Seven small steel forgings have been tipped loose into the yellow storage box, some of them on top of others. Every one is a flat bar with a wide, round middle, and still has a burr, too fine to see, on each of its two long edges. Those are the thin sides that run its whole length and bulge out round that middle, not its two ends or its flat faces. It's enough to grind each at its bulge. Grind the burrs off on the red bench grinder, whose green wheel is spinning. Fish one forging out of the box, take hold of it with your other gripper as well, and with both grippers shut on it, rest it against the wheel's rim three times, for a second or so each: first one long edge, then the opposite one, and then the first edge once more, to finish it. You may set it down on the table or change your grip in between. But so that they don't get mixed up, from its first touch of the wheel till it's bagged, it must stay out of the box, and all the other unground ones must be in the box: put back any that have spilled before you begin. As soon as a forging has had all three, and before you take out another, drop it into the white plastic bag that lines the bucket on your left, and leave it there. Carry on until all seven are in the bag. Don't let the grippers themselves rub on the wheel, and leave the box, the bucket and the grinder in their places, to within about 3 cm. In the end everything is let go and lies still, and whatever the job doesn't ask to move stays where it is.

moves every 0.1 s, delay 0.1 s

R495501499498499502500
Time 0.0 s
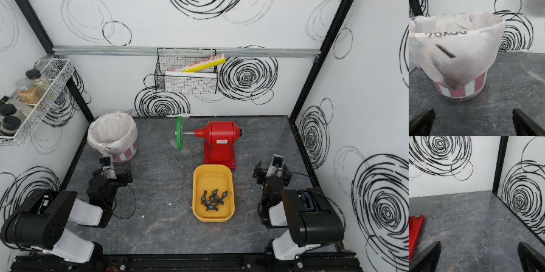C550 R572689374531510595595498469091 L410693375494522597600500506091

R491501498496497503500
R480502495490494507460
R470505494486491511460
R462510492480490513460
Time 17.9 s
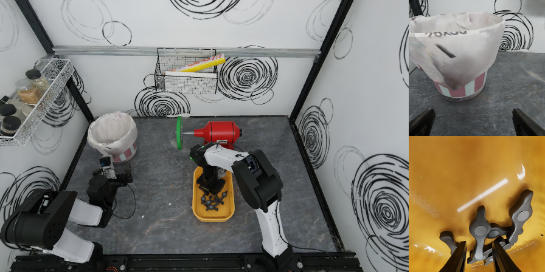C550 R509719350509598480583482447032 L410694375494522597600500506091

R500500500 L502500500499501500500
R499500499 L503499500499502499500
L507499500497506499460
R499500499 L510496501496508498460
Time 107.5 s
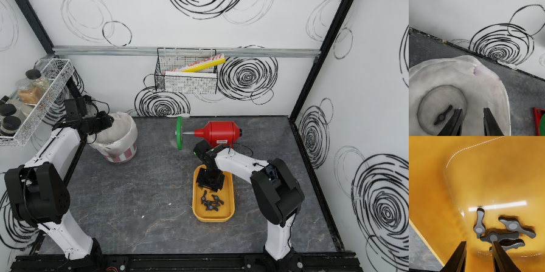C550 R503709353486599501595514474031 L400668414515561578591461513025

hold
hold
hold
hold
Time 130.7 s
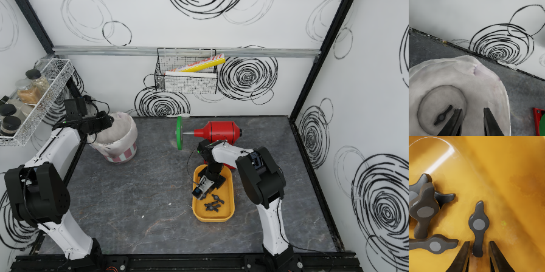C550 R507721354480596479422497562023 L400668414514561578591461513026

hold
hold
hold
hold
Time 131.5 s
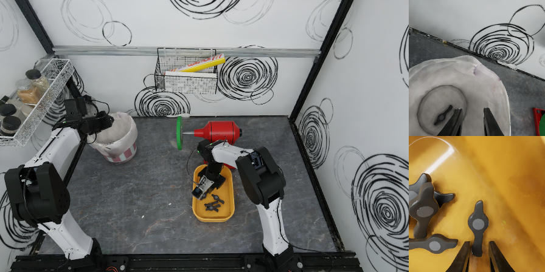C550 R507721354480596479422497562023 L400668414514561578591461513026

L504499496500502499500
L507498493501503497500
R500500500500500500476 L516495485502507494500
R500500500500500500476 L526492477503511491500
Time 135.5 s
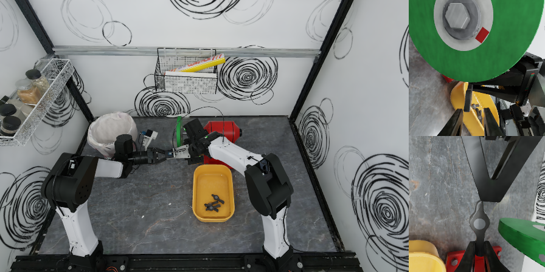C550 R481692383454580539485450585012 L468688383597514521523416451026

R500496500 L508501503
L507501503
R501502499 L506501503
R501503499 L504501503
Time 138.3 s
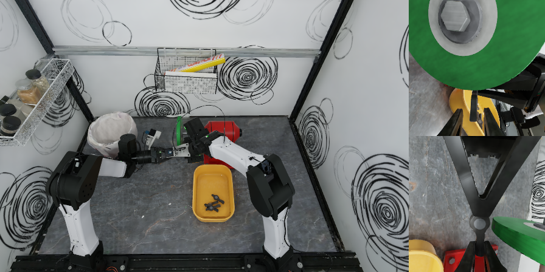C550 R481690383453579540485448584012 L471689385597513521522416451026

hold
hold
hold
hold
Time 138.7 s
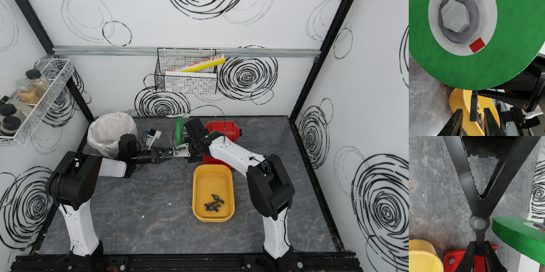C550 R481690383453579540485448584012 L471689385597513521522416451026

hold
hold
hold
hold
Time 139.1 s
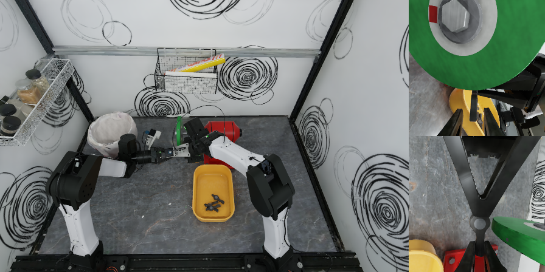C550 R481690383453579540485448584012 L471689385597513521522416451026

hold
hold
hold
hold
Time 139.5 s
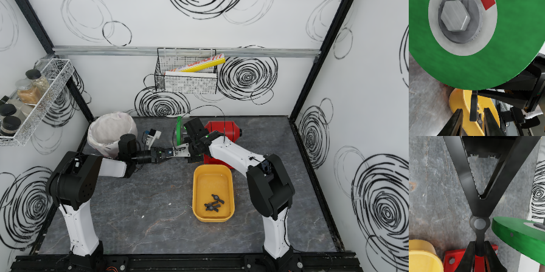C550 R481690383453579540485448584012 L471689385597513521522416451026

hold
hold
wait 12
L500500500500500500474
L500500500500500500474
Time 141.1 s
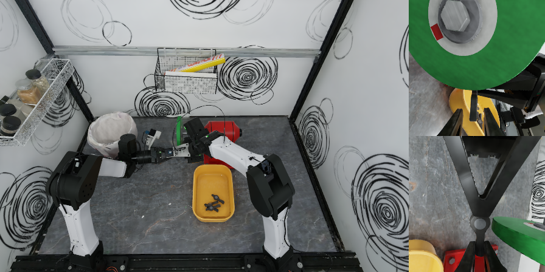C550 R481690383453579540485448584012 L471689385597513521522416451026

L500500500500500500491
L500500500500500500492
L500500500500500500493
L500500500500500500492
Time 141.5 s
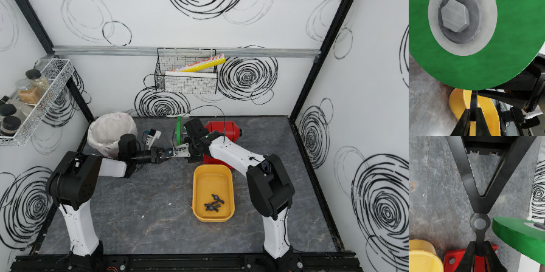C550 R481690383453579540485448584012 L471689385597513521522416451008

R500500501
L500500501
R500499503 L500499503
R500498506 L500498505
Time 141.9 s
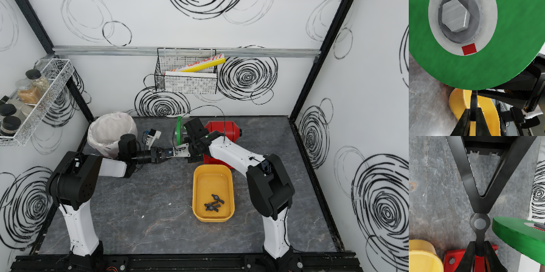C550 R481690383453579540485448584012 L471689385597513521522416451008

R500497506 L500497505
R499496506 L500497505
R499497504 L500498503
R499498503 L500498503
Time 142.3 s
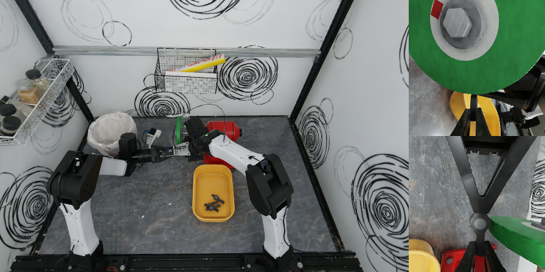C550 R481690385454579540485448584012 L471688386597513521522416451008

R499498502
R499498502
R499498501
R500498501
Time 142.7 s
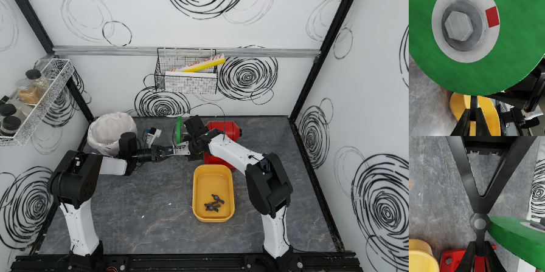C550 R481690385454579540485449585012 L471688387597513521522415451008

R500498501
R500498501
R500498501
R500498501
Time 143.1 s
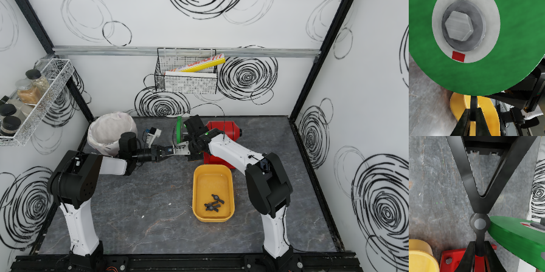C550 R481690385454579540485449585012 L471688387597514520522415452008

R500498501
R500498501
R499498501
R499498501
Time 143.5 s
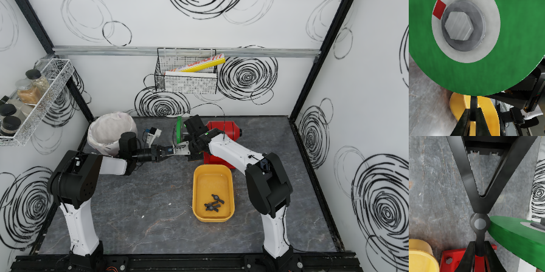C550 R481690385454579540485449585012 L471688387597514520522415452008

R499498501
R499498501
R499498501
R499498501
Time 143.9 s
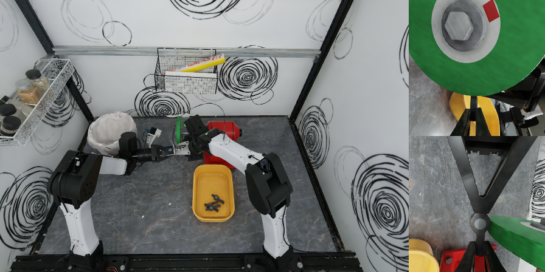C550 R481690385454579540485449585012 L471688387597514520522415452008

hold
R499498501
hold
hold
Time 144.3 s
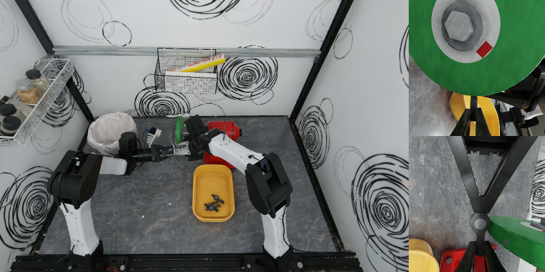C550 R481690385454579539485449585012 L471688387597514520522415452008

hold
hold
hold
hold
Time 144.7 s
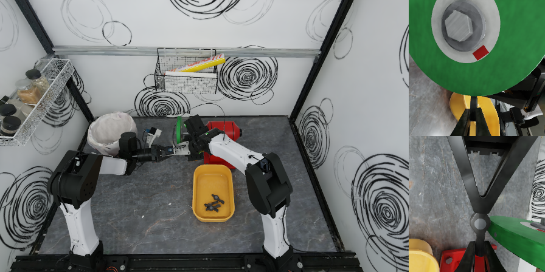C550 R481690385454579539485449585012 L471688387597514520522415452008

hold
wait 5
L500499499
R500499497 L500500495
R500500493502500501490 L500500490501500501492
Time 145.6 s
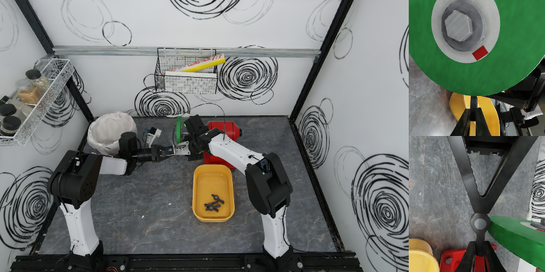C550 R481690385454579539485449585012 L471688387597514520522415452008

R502490483507501502490 L501490481506501502492
R504479473511502503490 L502480471511502503492
R505459475517503503490 L503460473517503503492
R505446483521504503490 L502447481521503503492
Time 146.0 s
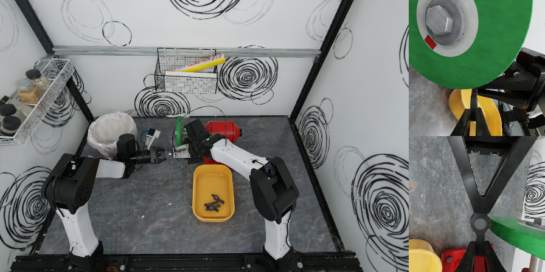C550 R481686381452575546485441579012 L471684382597513522524421444008

R504443500523504504490 L501444498522504504492
R503444512523504504490 L501445510523504505492
R503450527524504504490 L501451526523504505492
R501454535523503504490 L500456533522504505492
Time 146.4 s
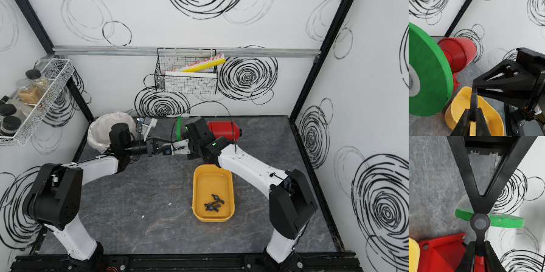C550 R481666383451558566489421561012 L472664384597509523524440424008

R500466540521503504490 L500468538520504505492
R499481541518502503490 L501482540517504505492
R496495538515501502490 L499497538513503504492
R496507535512501502490 L499509534511503504492
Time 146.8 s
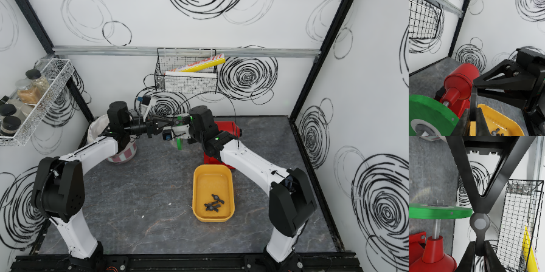C550 R482652396452536580494408538012 L472649396597506523524463410008

R496512530511500501490 L499514529509502503492
R497514526509500501490 L500516525508502503492
R497515520508499501490 L501516521506502503492
R498513513505499500490 L501515514504502502492
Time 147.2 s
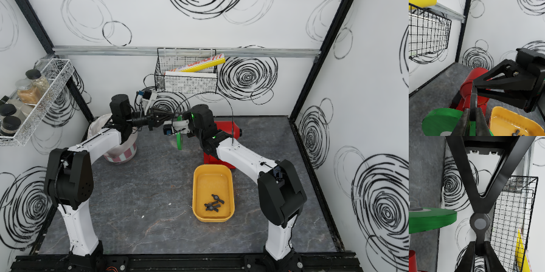C550 R481653406452525584496404526012 L471650406597505524524475406008

R499516507503499500490 L501517509502502502492
R499520503 L501521505
R500522503500500500490 L502523505499502502492
R500524503500500499490 L502525504498502502492
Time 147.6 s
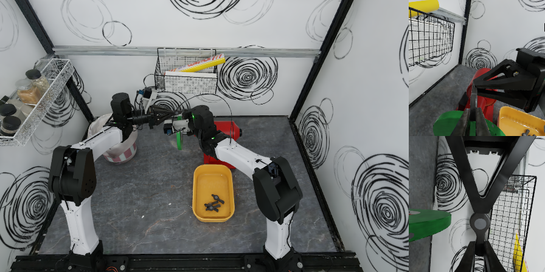C550 R480654409451520585497402521012 L471651409597504524524481405008

R501522502 L502523503498502501492
R501521500 L503522502497502501492
R501522498 L503523500496502501492
R500523497497500499490 L503523499495503501492
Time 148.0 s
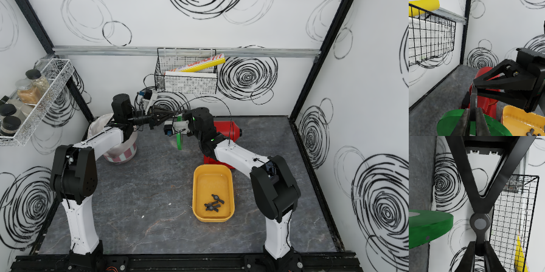C550 R480655411451517586497402518012 L471652410597504524525484404008

R501524497496500499490 L503525499494502501492
R501524497495500499490 L502524499494502501492
R501523498495500499490 L502524499494502501492
R501522498495500499490 L502523499493502501492
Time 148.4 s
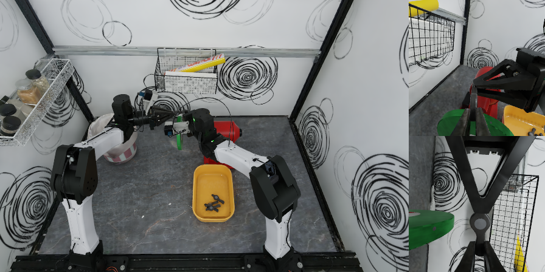C550 R480655411451516586497401517012 L471652410597504524524485404008

R501522498495500499490 L502523499493502501492
R501522498495500499490 L502523499493502501492
R501521498495500499490 L502523499493502501492
R500518498496500499490 L501519499494502501492
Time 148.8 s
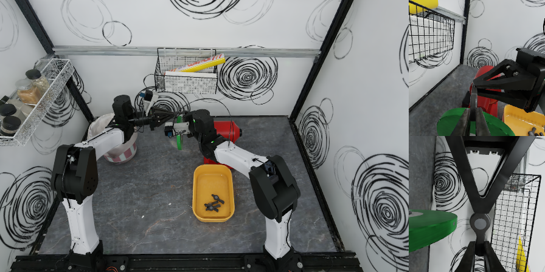C550 R481657410452517586497402518012 L471654410597504524524484404008

R500511498 L501512499495501501492
R500504499 L500506499497501501492
L500503499
L500503499
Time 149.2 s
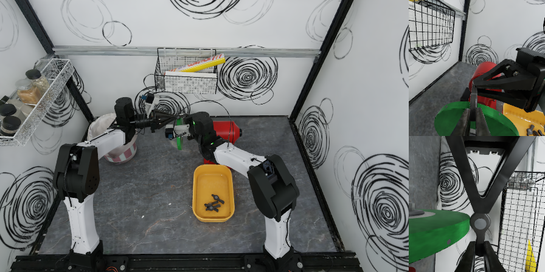C550 R481661410452519586498402520012 L471657410597505523523482404008

L500503499
L500503499
L500503499
L500503499
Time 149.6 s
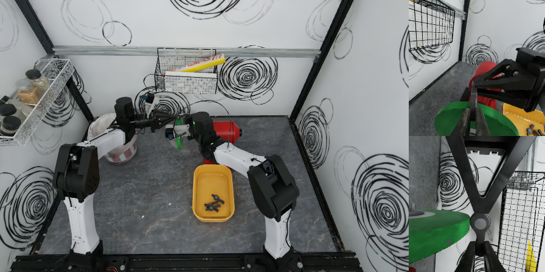C550 R481661410452519586498402520012 L471657410597506523523482404008

L500503499
L500503499
L500503499
L500502499
R500497499 L500498499498501499492
R500492498498500498490 L500493499497501499492
R501485487493500498490 L501485487492501498492
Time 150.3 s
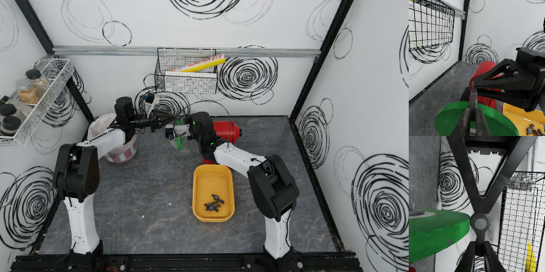C550 R481661410452519586498402520012 L471657410597506522523482404008

R502477476488500497490 L501477476488501497492
R502480462484500497490 L501480462484500497492
R503484455483500497490 L501484455482500496492
R504486456485500497490 L502486456484499496492
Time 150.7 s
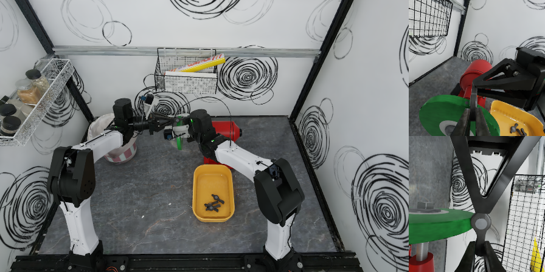C550 R481660403452533582495406534012 L471657403597508521523467408008

R504493459486500498490 L503494459485499496492
R504501462486500498490 L503501462486498496492
R504505465486500499490 L503505464486498496492
R505511469487500499490 L504511469487498495492
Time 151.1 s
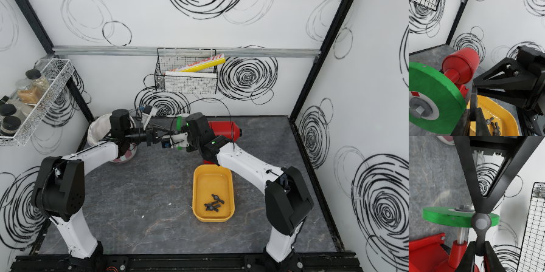C550 R480664389452550572490415553012 L471662390597511520523449417008

R505515474487501500490 L505515473487498495492
R505517477488501500490 L504517476488497495492
R503519485488501500490 L503519483488497495492
R502521492488501500490 L502521490488496495492
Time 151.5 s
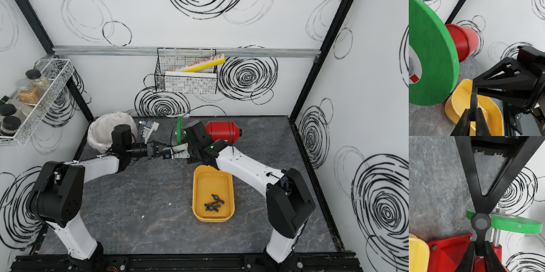C550 R481675379453565559487428568012 L471673380597513518523432430008

R501522497488501500490 L501523496489496496492
R499525506488501501490 L500526506489496496492
R499521513489502501490 L500522513490497496492
R499514517491502501490 L500515517492496496492
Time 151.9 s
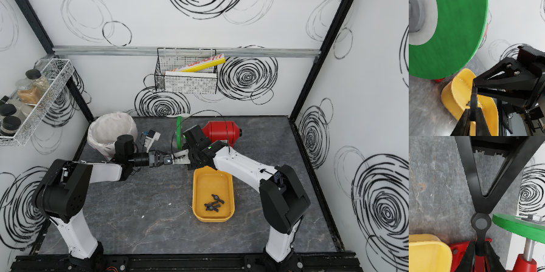C550 R481684375453574549484439577012 L472682377597514518522423441008

R498506518494502501490 L500507517495496497492
R498496517498502501490 L500498515499497497492
R497490520501502502490 L500492518502497497492
R497487521503503502490 L499489519504497497492
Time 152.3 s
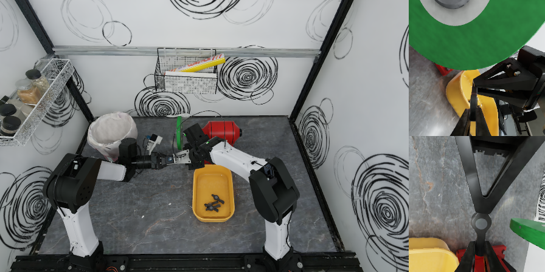C550 R482693377454580538483450585012 L472691379597515517522415452008

R496487522503503502490 L499488520504497498492
R496487522503503502490 L498488519504497498492
R496487520503503502490 L498488517504497498492
R497487518503503502490 L499489516504498498492
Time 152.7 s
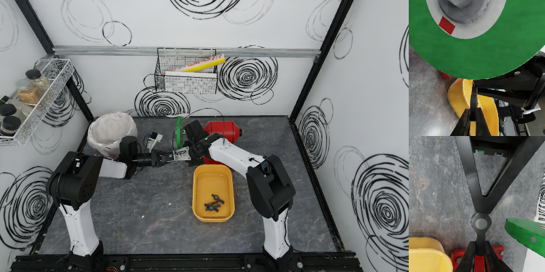C550 R482693380455581537482451585012 L472691382597515517521414453008

R498487517503503502490 L499488515504498498492
R498487516503503503490 L499488514504498499492
R497486515503503503490 L499487512504498499492
R497487513503503503490 L499488511504498499492
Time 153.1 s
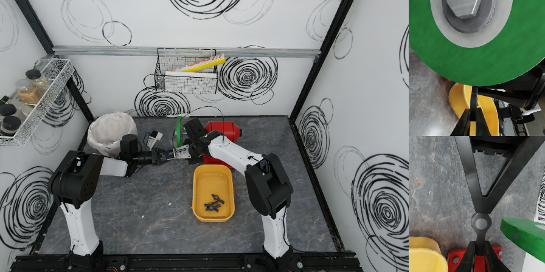C550 R482692382455582537482452586012 L472691384597515517521414454008

R497487513504503503490 L499489510504498499492
R497488512504503503490 L499489510505498499492
R497488512504503502490 L499489510505497498492
R497488512504503502490 L499489509505497498492
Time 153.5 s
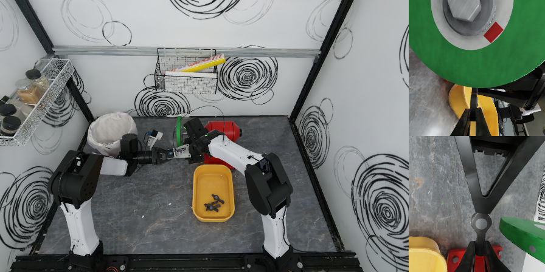C550 R482692383455581536482452586012 L472691384597515517521414454008

R497488511504503502490 L499489509505498499492
R497490510503503503490 L499491507504498499492
R497493508502503503490 L499494506503498499492
R497496505501503503490 L499497503
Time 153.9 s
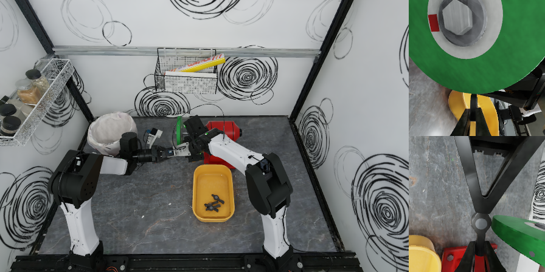C550 R482690384455581539482449584012 L472689386598513518520415452008

R497497504500503503490 L499498502
R498498503500503503490
R498499502499502502490
R498499502
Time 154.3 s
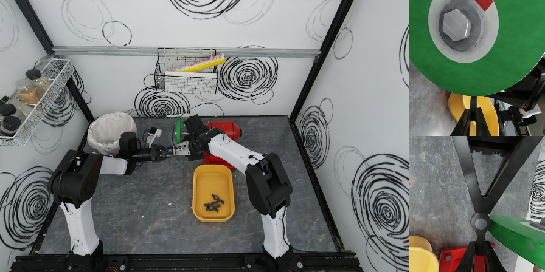C550 R481690385455580540483449584012 L472688386597513519520415452008

R499499502
R499499501
R499498501 L501499498
R499498501 L501499498
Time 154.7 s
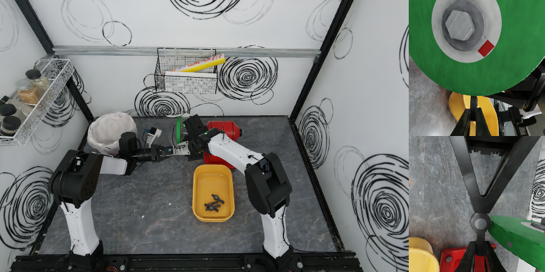C550 R481690385455580540484449585012 L471688387597513519521414452008

R499498501 L501499498
R499498501 L501499499
R500498501
R500497501
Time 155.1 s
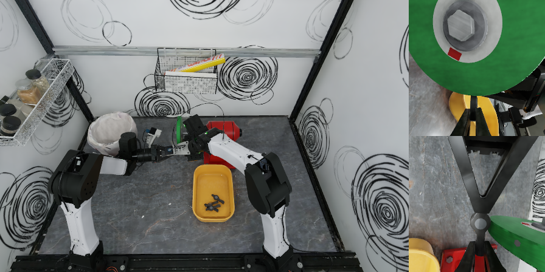C550 R481690385455580539485450585012 L471689387597513520521414453008

R500498501
R500497501
R500497501
R500497501
